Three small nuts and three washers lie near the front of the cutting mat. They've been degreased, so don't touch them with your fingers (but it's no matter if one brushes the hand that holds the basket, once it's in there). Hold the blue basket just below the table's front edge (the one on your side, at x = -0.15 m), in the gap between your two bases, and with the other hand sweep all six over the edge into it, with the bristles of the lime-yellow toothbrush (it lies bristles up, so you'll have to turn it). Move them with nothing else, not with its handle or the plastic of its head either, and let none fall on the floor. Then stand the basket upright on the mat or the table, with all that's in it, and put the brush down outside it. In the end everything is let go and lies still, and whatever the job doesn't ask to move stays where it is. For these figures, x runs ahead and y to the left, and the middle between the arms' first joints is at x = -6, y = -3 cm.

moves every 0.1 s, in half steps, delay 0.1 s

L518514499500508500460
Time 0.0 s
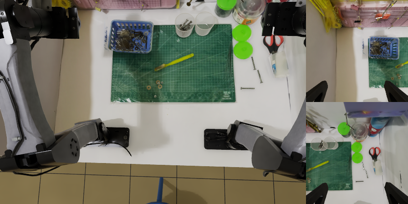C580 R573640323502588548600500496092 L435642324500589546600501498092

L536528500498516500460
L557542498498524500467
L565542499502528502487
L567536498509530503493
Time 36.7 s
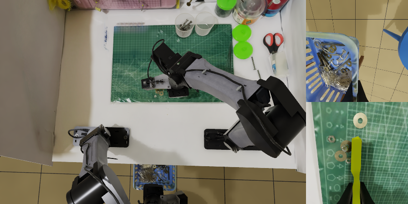C580 R509711297490599507490492599013 L491733209500595531500531405003

R507488493
R505480507
R505480515
R502478520500502498490
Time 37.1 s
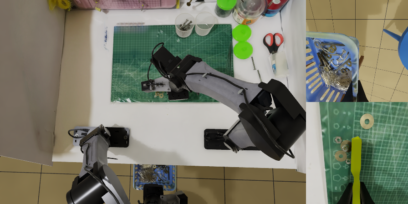C580 R509711296490599506491493599013 L491733209500595531500531405003

R500478524
R500480524500498498490
R503486520
R505488515
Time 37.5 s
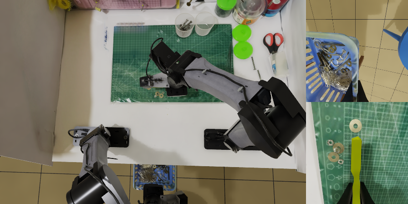C580 R508709300489599508492491599013 L491733209500595531500531405003

R504488511
R505488507
R507490505
R507490505
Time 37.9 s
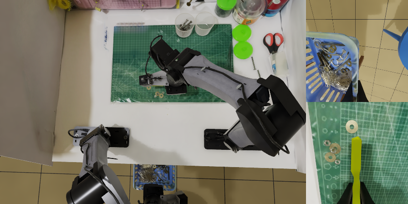C580 R507709300489599507491492599013 L491733209500595531500531405003

R507490505
R507490505
R505492503
R504496501
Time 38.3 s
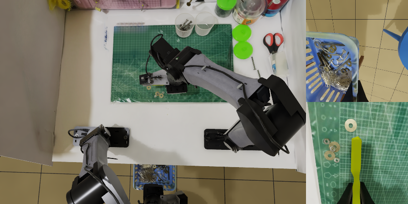C580 R508708301490599507491492599013 L491733208500595531500531405003

hold
hold
hold
hold
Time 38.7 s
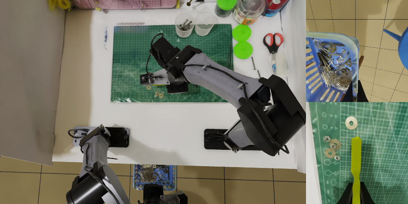C580 R509708301491599506490493599013 L491733208500595531500531405003

hold
R497508494501498496490
R496518489503498491490
R499520484503498493490
R501518482
R508514474
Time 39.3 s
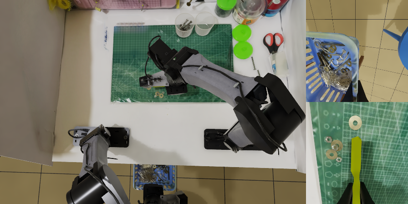C580 R508709300493600506487493599013 L491733208500595531500531405003

R514514465
R513510457
R508504454504506501490
R506504452504508501490
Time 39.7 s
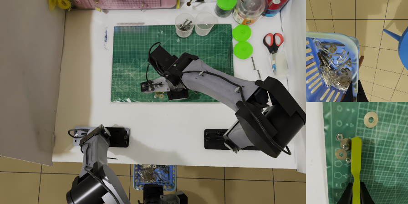C580 R510711294495600505487494599013 L491733208500595531500531405003

R506504452505512503490
R509506458503512504490
R508506466503512504490
R505506473504512501490
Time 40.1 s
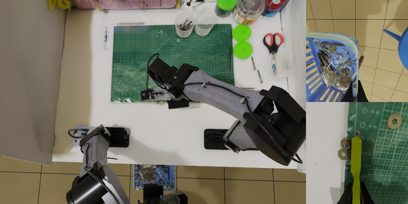C580 R510711288495600505489494599013 L491733208500595531500531405003

R505506473504510501490
R505508473504508501490
R508510474502508502490
R509510472502508502490
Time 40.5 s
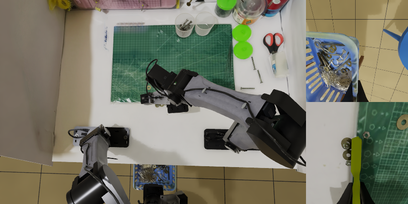C580 R510711285495600506491494599013 L491733208500595531500531405003

R509512472502508502490
R511512468504508499490
R510512466504508499490
R511512461502508498490
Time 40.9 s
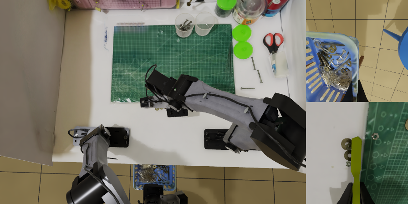C580 R509711281494600507493493599013 L491733208500595531500531405003

R515512459502508498490
R516512454501508496490
R519512448501508496490
R520512444499508496490
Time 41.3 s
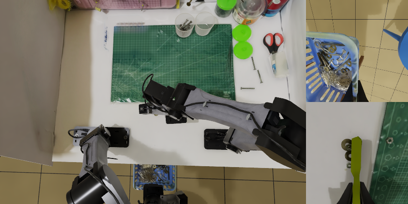C580 R508711276494600507493492599013 L491733208500595531500531405003

R524512441499508496490
R526512441499508496490
R526512441499508494490
R528512440501508494490
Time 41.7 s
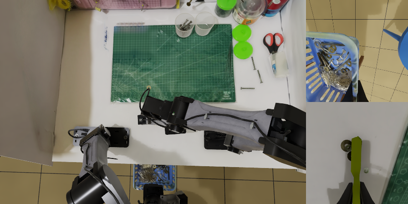C580 R507711267493600507492492599013 L491733208500595531500531405003

R528512442501510494490
R531512444501510494490
R531512446501512494490
R531512444501510494490
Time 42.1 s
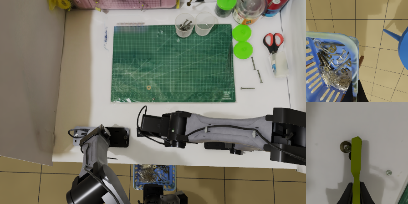C580 R507711258493600507491493599013 L491733208500595531500531405003

R530512442501510494490
R526512443501512494490
R524512443501512494490
R520512442503512493490
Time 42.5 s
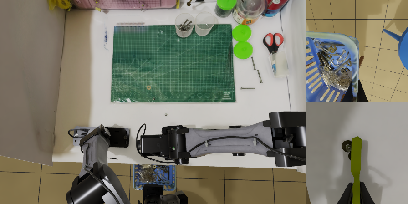C580 R507711248493600506491493599013 L491733208500595531500531405003

R516510442503512491490
R512508441503512491490
R515508445501512492490
R518508462501510494490
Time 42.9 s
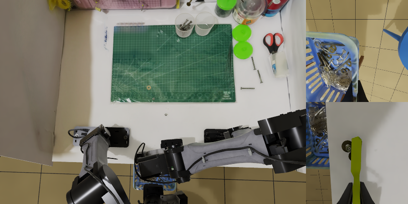C580 R506711237493599507492492599013 L491733208500595531500531405003

R519508468501510494490
R517508471501510494490
R516508467501508494490
R517508473501506494490
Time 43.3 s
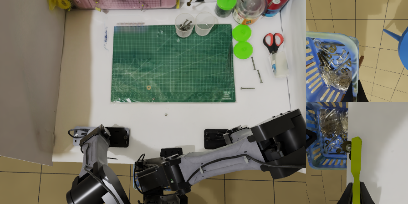C580 R506711232493600507493493600013 L491733208500595531500531405003

R517500483489506494490
R518490489475506496490
R517484495467504498490
R518482497465502500490
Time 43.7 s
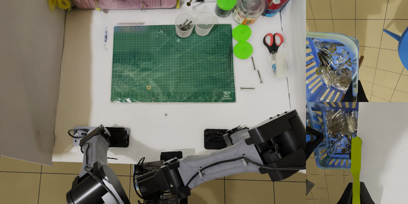C580 R505710230494600500497500600013 L491733208500595531500531405003

R521490494475498498490
R525502492485494497490
R525506492491494495490
R524508496495496497490
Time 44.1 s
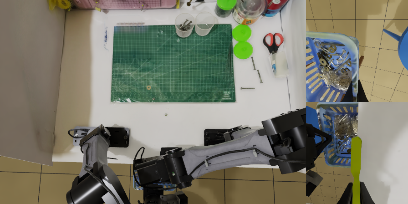C580 R505708230493599491497509600013 L491733208500595531500531405003

R522506496
R520506498
R514504498
R508500499
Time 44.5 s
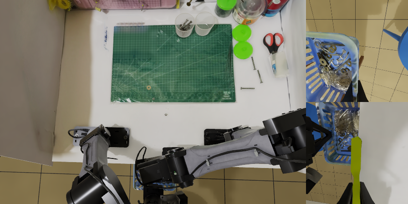C580 R507709230494599490496510599013 L491733208500595531500531405003

hold
hold
hold
hold
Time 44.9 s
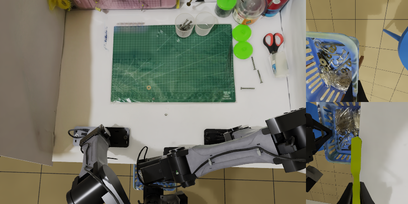C580 R508709230494599490496510599013 L491733208500595531500531405003

hold
R500500524502504500490
R502498548502506500490
R502496571504510497490
R506494580506508497490
R510494581507506495490
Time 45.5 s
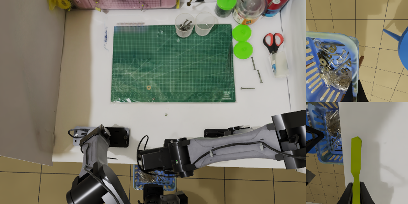C580 R507708239493599491503509600013 L491733208500595531500531405003

R513494583509504494490
R515494585509504494490
R515494587511504496490
R515494587511506496490
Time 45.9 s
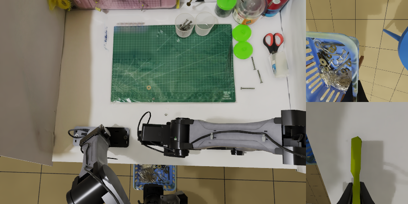C580 R509707252494600493511508599013 L491733208500595531500531405003

R513494585513506496490
R511496563511504496490
R510498557513506496490
R511498553515508493490
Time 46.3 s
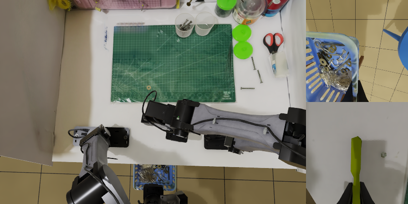C580 R511707262495600496516505599013 L491733208500595531500531405003

R512500555515512493490
R511500549513510494490
R511502541513510494490
R510502535511510494490
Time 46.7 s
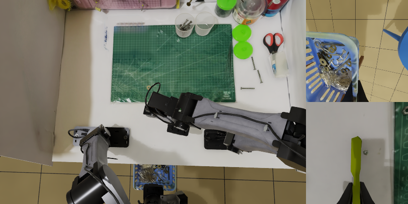C580 R513707268496600501522500598013 L491733208500595531500531405003

R510504533511510494490
R510506533511510494490
R511506530511510494490
R511508530511510494490
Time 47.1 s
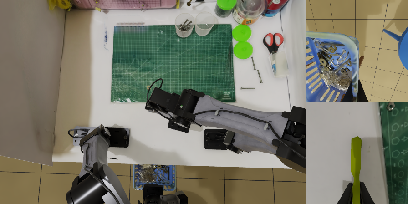C580 R514707271497600503526497597013 L491733208500595531500531405003

R511508528511510494490
R506508523509508496490
R502506520508506497490
R499504516508506499490
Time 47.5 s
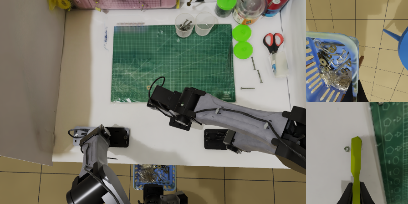C580 R516708273499600505528496596013 L491733208500595531500531405003

R499504516508506499490
R499504516508504499490
R499504514508504499490
R498504513506504499490
R498504511
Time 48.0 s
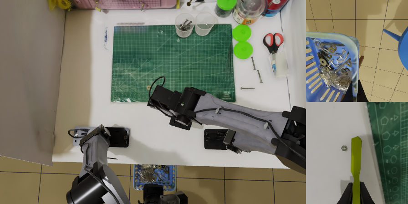C580 R516708274500600507528493596013 L491733208500595531500531405003

R497504507
hold
hold
hold
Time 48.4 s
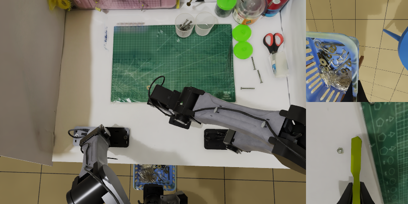C580 R516709275500600508530492595013 L491733208500595531500531405003

hold
hold
R500510498
R498522498500502502490
R497524492
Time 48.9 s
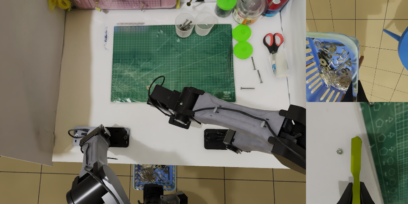C580 R516710275500600508530492595013 L491733208500595531500531405003

R496520489
R490512479498500502490
R494512465498498498490
R495510450
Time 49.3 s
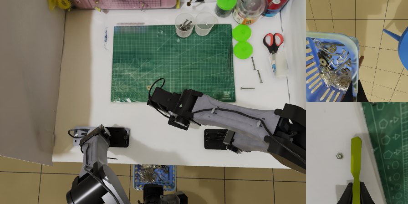C580 R514712273498600509531492595013 L491733208500595531500531405003

R500508443495500495490
R502506441495502495490
R502506441495504495490
R500506441495500493490
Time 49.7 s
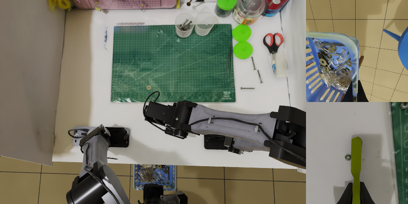C580 R511712265498600510529491595013 L491733208500595531500531405003

R498506441495498493490
R496504442495490493490
R493502438493480493490
R491500437493468493490
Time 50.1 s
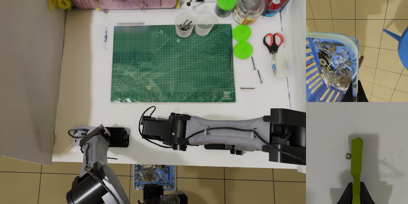C580 R510713259499599512525489596013 L491733208500595531500531405003

R490500435493460493490
R489500429493458495490
R487500425491458495490
R488498423491468495490
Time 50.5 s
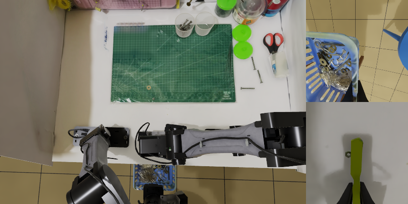C580 R508713250498599513506487599013 L491733208500595531500531405003

R488496421489480496490
R488496419489490498490
R490494422489498498490
R493494440489502498490
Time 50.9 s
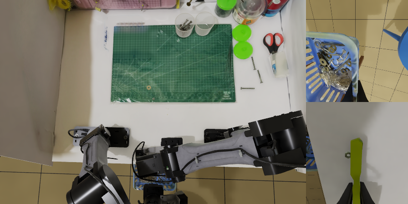C580 R506713240498599512495488599013 L491733208500595531500531405003

R495494448491504497490
R496494452492504499490
R495494450492500499490
R496496454493500497490
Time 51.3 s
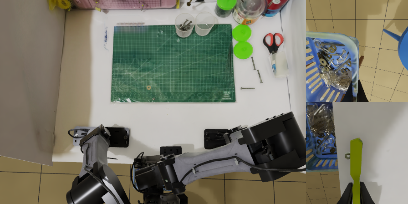C580 R506713234498599511496489599013 L491733208500595531500531405003

R494496465493502497490
R495486470480502500490
R500478476466500502490
R500474478458498503490
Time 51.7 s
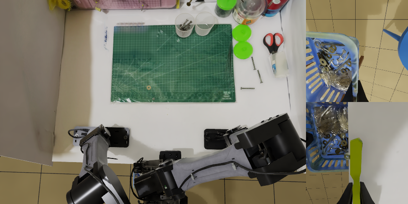C580 R506713231499600507498493600013 L491733208500595531500531405003

R501472484458496505490
R503478481470492503490
R504486479480488502490
R505490481486488500490
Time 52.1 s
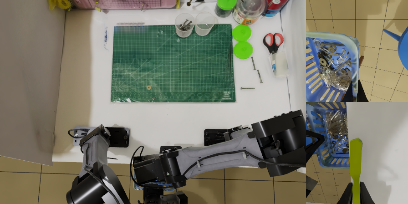C580 R505710232497600494501506600013 L491733208500595531500531405003

R503490483488490502490
R503490485490492502490
R502490487492492501490
R503492491494494503490
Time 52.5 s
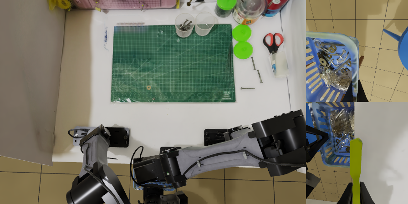C580 R506710230498600491498509600013 L491733208500595531500531405003

R501494494496496503490
R501496496
hold
hold
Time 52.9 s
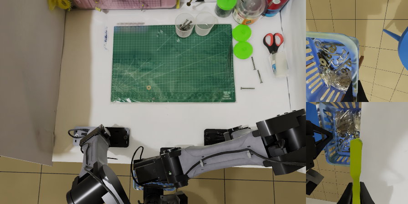C580 R506709229496599489497511599013 L491733208500595531500531405003

hold
R499500527
R497498551502500498490
R495494576504498497490
R497492584506494497490
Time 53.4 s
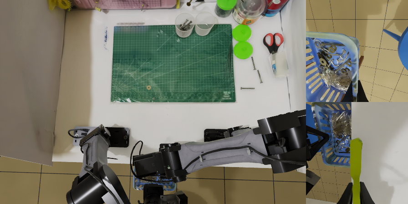C580 R504709236495599489499511599013 L491733208500595531500531405003

R503490585505490493490
R505488586507488493490
R501486587507486493490
R497484586507486495490
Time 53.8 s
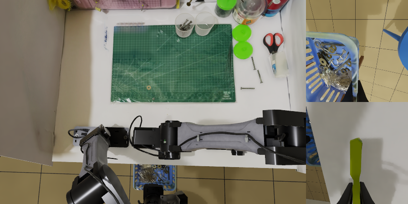C580 R504708250496599491499509600013 L491733208500595531500531405003

R494488590509486492490
R498492592510486490490
R498496592510484488490
R500496593512484488490
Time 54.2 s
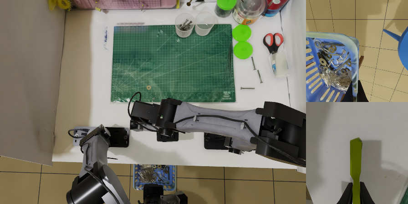C580 R502707263496600493497507600013 L491733208500595531500531405003

R498498594512484486490
R501498595512486486490
R501500595512486486490
R503502595514486485490
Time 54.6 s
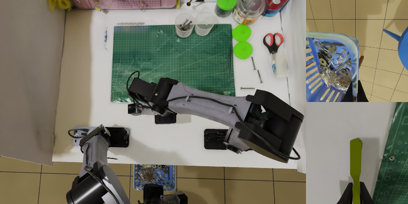C580 R501707278498600497493503600013 L491733208500595531500531405003

R503502595513486483490
R502504593513486483490
R504502568510488486490
R507502560508490486490
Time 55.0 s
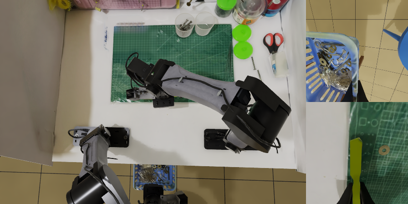C580 R500708291502600503489497599013 L491733208500595531500531405003

R505502554508490486490
R504504558508494486490
R505504550506494487490
R505504542504496489490
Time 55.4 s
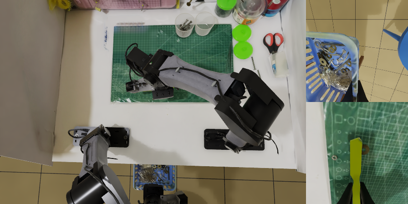C580 R500708298503600506486495599013 L491733208500595531500531405003

R504502536504496489490
R506502533504498489490
R506504532504498489490
R508504531504498489490
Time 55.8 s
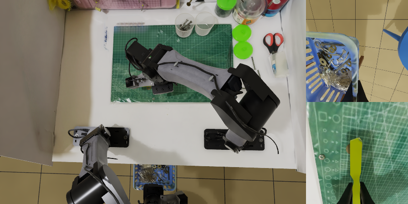C580 R499708302504600507484493598013 L491733208500595531500531405003

R506504532504498489490
R505504530504498489490
R505504526503500491490
R505504519503500491490
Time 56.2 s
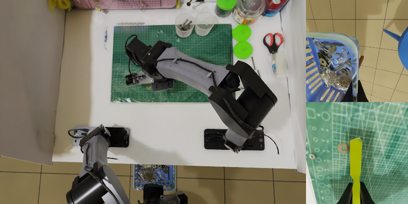C580 R499709304505600508483493598013 L491733208500595531500531405003

R505502515503500491490
R504502513503500491490
R504502513503502491490
R504502513501502492490
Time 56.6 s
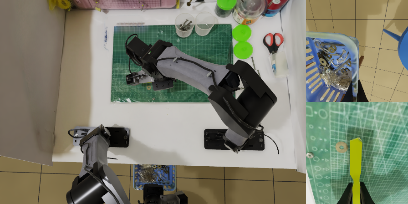C580 R499709305505599509482492598013 L491733208500595531500531405003

R506502509501502492490
R509502503499502494490
R510502498
R506502497
